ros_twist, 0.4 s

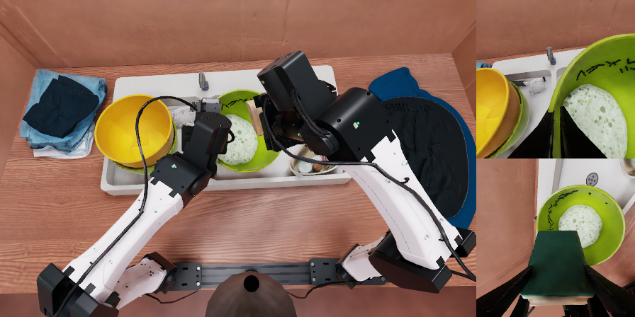R 295 -27 386, 54 30 -79, -76 -23 -61, 55. L 352 109 271, 83 5 -55, -5 -99 -16, 5. Camera 3 19 887, 38 2 -93, -3 -100 -4

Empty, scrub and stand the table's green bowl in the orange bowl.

right_twist: {linear: {x: 0.085, y: 0.002, z: 0.086}, angular: {x: 0.15, y: -0.17, z: -0.04}}
right_gripper: {position: 0.014}
left_twist: {linear: {x: -0.009, y: -0.036, z: 0.037}, angular: {x: 0.39, y: -0.45, z: -0.26}}
left_gripper: {position: 0.000}
